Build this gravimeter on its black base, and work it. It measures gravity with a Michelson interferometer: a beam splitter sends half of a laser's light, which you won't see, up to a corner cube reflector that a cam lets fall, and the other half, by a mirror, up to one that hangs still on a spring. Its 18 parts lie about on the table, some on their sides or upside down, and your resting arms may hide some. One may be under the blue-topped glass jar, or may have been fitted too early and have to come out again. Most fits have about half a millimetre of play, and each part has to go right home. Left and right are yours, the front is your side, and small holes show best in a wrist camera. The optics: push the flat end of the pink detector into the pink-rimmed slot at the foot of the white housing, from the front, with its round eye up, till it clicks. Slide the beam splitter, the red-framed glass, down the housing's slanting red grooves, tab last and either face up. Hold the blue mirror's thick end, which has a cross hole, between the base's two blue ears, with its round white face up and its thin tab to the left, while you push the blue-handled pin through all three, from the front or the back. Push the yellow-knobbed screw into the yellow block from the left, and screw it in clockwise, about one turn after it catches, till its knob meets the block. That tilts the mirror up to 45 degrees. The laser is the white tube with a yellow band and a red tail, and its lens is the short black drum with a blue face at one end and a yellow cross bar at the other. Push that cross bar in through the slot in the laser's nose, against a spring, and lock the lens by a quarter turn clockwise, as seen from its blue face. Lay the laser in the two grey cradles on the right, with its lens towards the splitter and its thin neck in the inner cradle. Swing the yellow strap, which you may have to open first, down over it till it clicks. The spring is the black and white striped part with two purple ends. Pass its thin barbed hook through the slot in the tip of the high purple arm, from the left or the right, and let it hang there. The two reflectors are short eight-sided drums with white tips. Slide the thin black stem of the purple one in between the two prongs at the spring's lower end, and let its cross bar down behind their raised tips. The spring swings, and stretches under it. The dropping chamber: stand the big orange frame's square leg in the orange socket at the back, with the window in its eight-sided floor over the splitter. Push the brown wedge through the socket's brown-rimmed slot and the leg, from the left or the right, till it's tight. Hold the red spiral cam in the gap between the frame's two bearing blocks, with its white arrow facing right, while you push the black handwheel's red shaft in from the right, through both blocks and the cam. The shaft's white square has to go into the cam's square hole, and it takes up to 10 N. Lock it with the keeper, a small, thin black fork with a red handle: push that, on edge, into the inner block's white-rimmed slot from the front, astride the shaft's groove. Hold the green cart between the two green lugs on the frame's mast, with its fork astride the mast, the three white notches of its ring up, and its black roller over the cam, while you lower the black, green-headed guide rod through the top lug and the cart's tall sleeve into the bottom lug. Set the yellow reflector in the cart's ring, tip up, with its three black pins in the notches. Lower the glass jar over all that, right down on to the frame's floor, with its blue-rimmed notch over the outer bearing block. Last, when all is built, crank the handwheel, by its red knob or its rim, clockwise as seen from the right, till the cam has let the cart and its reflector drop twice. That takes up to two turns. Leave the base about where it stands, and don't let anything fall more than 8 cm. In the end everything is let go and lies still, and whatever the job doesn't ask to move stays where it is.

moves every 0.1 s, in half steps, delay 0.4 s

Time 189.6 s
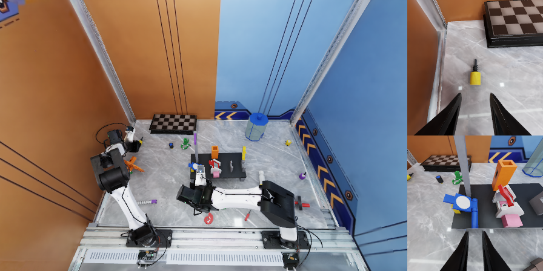C550 R496698349501553585600500499022 L396712415510571569599499486048

hold
hold
hold
L500512514501500498505
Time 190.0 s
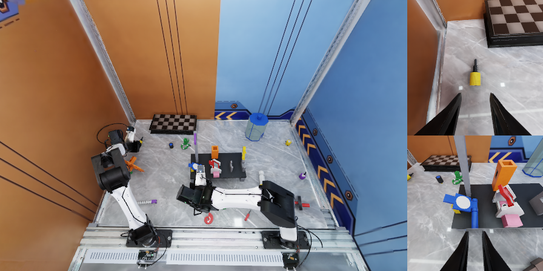C550 R496698349501553585600500499022 L396713415510572569599500487048

L501522527503500499505
L500522532
L500510536
L494494537508500503500
L491486538509500504500
L492486530509500504500
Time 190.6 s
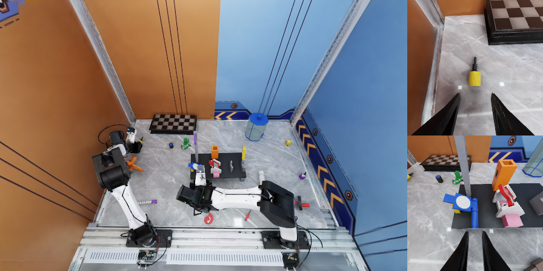C550 R496699349501553585600500499022 L397718416511573568599498487052

L495492525508500503500
L496494524506500502500
L497496527
L497496527
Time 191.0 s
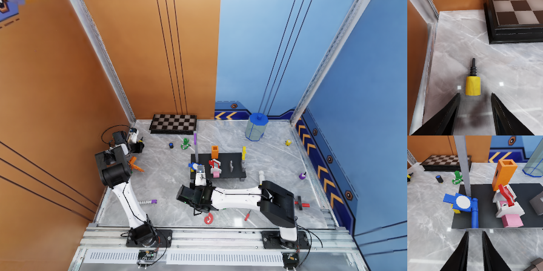C550 R496699349501553585600500499022 L397721419511572568599498486052

L497496519
L498496513
L497496508
L497496508
